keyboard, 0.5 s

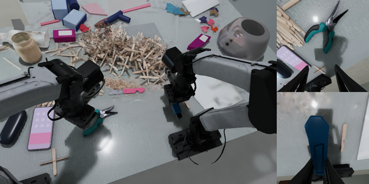R 215 657 358, 5 100 -6, 97 -3 24, 27. L -134 605 241, -2 100 -2, 88 1 -47, 63. Camera 703, 9 85 51, 99 -11 0

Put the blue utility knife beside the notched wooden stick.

R> f25 x17 L> d51 f17 w54 e26 l1
